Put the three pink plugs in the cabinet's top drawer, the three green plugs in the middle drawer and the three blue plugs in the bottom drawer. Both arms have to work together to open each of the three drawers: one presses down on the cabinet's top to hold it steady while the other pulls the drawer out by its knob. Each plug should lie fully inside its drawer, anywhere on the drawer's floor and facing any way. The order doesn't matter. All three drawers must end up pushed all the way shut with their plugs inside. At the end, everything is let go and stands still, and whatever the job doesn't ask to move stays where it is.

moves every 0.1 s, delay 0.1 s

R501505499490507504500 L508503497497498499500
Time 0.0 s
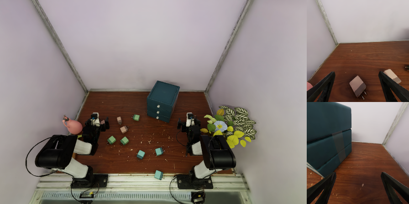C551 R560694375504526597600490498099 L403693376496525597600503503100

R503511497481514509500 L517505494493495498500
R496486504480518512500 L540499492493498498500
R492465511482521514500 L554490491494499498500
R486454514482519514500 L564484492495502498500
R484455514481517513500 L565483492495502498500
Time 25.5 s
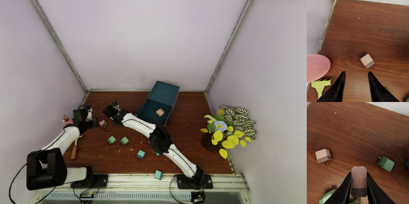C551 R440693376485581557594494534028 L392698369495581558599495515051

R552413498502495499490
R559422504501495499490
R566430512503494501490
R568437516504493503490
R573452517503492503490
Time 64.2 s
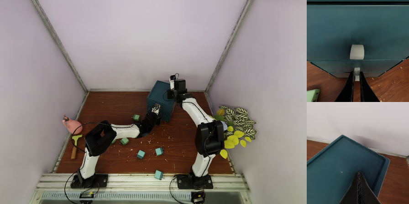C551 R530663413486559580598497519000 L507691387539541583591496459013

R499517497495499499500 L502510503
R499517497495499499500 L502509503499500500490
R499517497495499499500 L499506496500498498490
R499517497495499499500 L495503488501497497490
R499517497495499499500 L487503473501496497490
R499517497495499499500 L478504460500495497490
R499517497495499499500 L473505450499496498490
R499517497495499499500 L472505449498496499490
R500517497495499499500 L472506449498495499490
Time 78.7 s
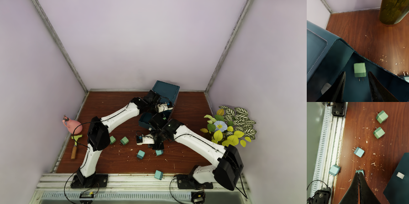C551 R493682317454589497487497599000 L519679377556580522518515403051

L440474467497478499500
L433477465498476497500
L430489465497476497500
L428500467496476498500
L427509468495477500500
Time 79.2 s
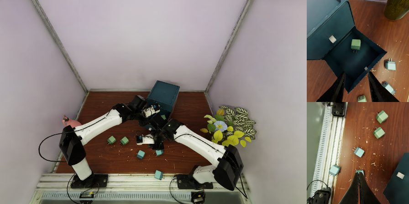C551 R493682317454589497487497599000 L493674363548582530541509409051

L427515467495479500500
L426520465494480501500
L425524464494481501500
L429527463493484500500
R499500500500499501500 L433531462492488499500
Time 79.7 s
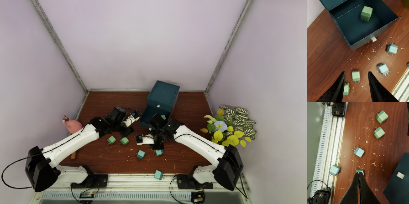C551 R493682317454589497487497599000 L463680349538585535564503423051

R487504505502491501500 L435534463493491499500
R474507510503485501500 L437537464494494500500
R461518517501477497500 L438539467495496500500
R454528521499472494500 L440540469496498500500
R453533525499470491500 L441541473497497500500
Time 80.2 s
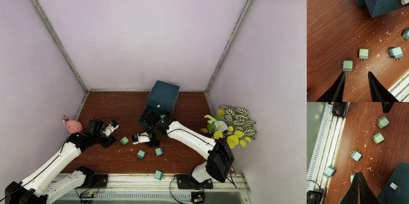C551 R485684322456590494474494596000 L433692339532587538579498438051

R456534524499469489500 L443542475497497500500
R459532523499469489500 L454537482498497499500
R462532522500469487500 L465531488499498499500
R463536522501471489540 L485519492499502499500
R462539522501474491540 L497511494499503499500
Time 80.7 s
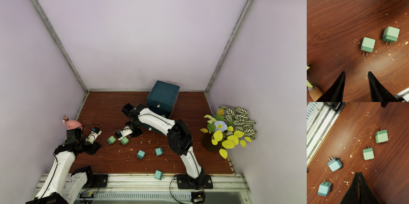C551 R460694337467593484442493581007 L407705333523589540589497456051

R477540511499484493540 L504506496500504499500
R491540501497493495526 L506505495500503499500
R508531491494498493519 L506505495500503499500
R507520493496499495506 L505505496500503499500
R505514495497499497500 L505505495
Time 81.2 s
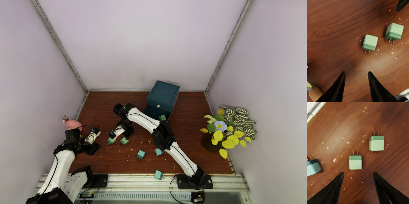C551 R450704343472594482430493571064 L406706333523589539589496455051

R505514495497499497500 L505505495
R505514495496499496500 L505505496
R505513495496499496500 L504503497
R505512495497500497500 L503502498
R504511496497500497500
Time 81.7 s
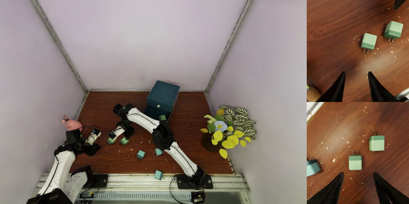C551 R450705343472594482430493571064 L407707332524589538589495454051

R503508496498500498500
R501503498
R501502499
R501502499
hold
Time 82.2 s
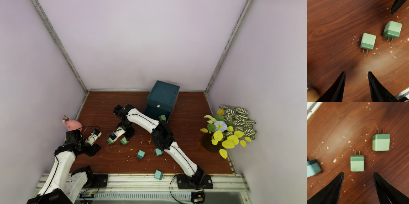C551 R451707342474595480430496571064 L407708332525589538588495453051

hold
hold
hold
hold
R499498500
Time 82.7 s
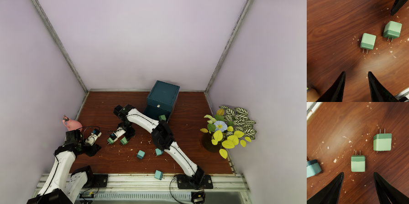C551 R451708342475595480430496571064 L407708332525589538588495453051

R492507500501501502500
R486515499503501504500
R487528496502501503500
R489533494501501502500
R491525498501501502500
R493518501
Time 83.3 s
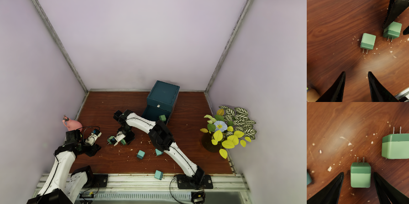C551 R450718338476595479428497570064 L408708332525589538588495453051

R496508503501502501500
R500503502
R500497502
R499497502
R499498502500501500460
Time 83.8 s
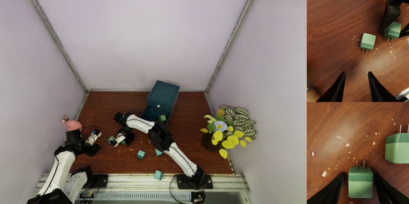C551 R449721338475595479428496570064 L408708332525589538588495453051

R499498502500501500460
R499498502500501500460
R499497502500501500461
R499498502500501500461
R499498502500501500461
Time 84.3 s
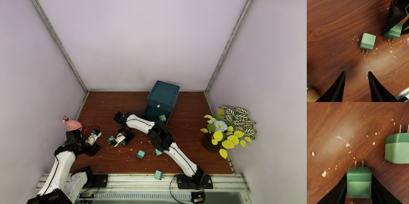C551 R449721338475595479428496570040 L408708332525589538588495453051

R500499502
hold
hold
hold
R502500499499500499490
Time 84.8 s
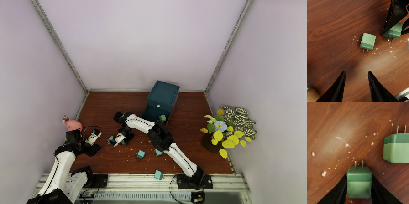C551 R449721339475595479429496570040 L408708332525589538588495453051

R503499498
R508486498499500498490
R512473499498499497490
R517451501499501498490
R519434504500503500490
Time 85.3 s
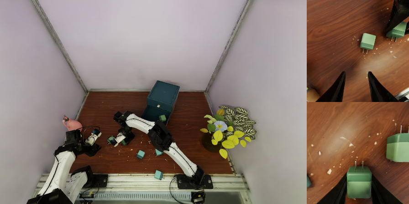C551 R450718338477595477429499570040 L408708332525589538588495453051

R530426505500507501490
R536414506501510503490
R542409507502512505490
R548413506501512506490
R556428506500511505490
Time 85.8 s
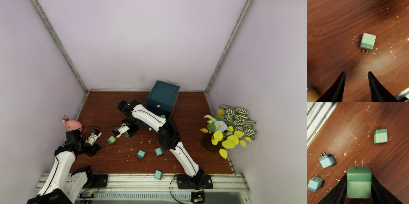C551 R460693342473594481437497577040 L408708332525589538588495453051

R561442508499509504490
R565459516500510502490
R567469523501509502490
R566492535503509499490
R563510544505508496490
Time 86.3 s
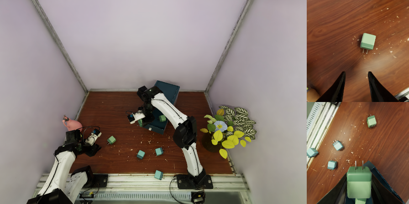C551 R484675352467593487453495588040 L408708332525589538588495453051

R545517532503506496490
R530516520501504497490
R514511509
R504508502
R502506500
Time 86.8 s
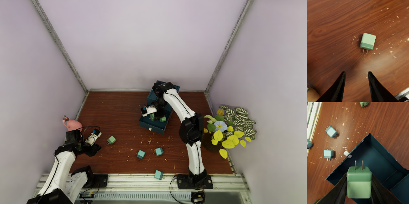C551 R500679363468594490464497593040 L408708332525589538588495453051

R502505500501498499490
R502505500
R502504500501498499490
R502503500
R502501501
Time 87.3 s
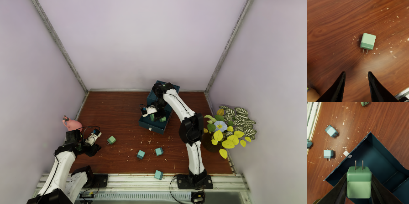C551 R500680363468594490463497593040 L408708332525589538588495453051

hold
hold
hold
hold
hold
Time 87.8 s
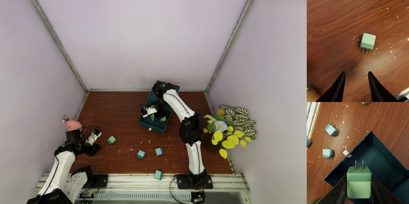C551 R500681363469594490462497592040 L408708332525589538588495453051

R497502500 L505495509501502501500
R493505501501501500490 L511491518501503501500
R494504503502501501490 L524481531502510501500
R495501504503500501490 L531470543505514501500
R494511508505500502490 L531474546508513501500
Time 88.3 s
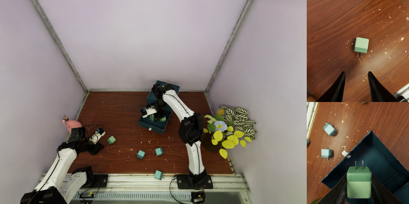C551 R499682364469595491461496592040 L414706335529590533583494444051

R493522511506500503490 L527484543509510500500
R495536507504500503490 L516505528506504500514
R495538506505500503490 L508518518503500500514
R496528504504500502490 L502514510502499500508
R496516504504500502490 L501508503500500500500
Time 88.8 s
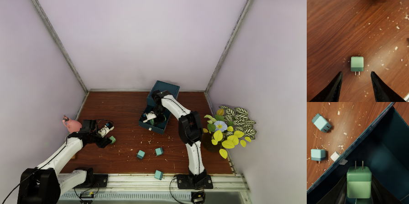C551 R500698363471595488461499592040 L424707344533589531574495433064

R496500504504500503490 L500499505
R498498500502500501490 L500498505
R499498499 L500498505
R499498499 L500498505
R500498497499500500514 L500498505
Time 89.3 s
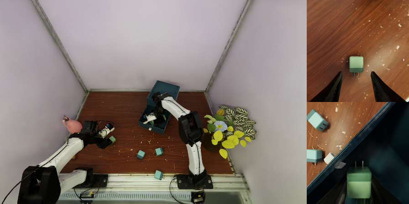C551 R500700363470595490461497592040 L424708343533590530574495433064

R501498495498500499511 L500497505
R503484492497500499510 L500498505
R505470488496500498500 L500498505
R504457488495501498500 L500497504
R503449491496501498500 L500497504
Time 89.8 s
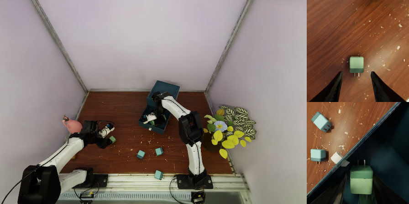C551 R500697362471595488461500592051 L424709344533589530574495433064

R501442495496507502500 L500497503
R500441497495512504500 L500497503
R501440508498524511500 L500498502
R502438518501533517500
R510445524502540519500
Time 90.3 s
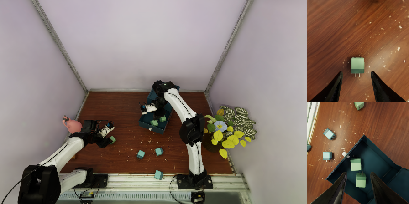C551 R499675365464593495472494596051 L424708345533589531574496433064

R513442529505542521500
R515446532507543521500
R516452536508543520500
R519460542509544519500
R521462547511545519500
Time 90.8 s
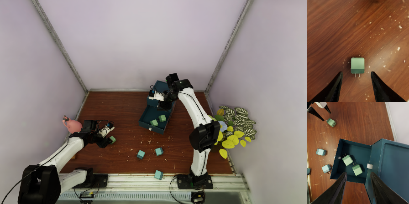C551 R508659375452585522524488596051 L424708345533589531574496433064

R525463550513545518460
R527461552515546518460
R529461554516546518468
R530462556518545519488
R532469559518545518500
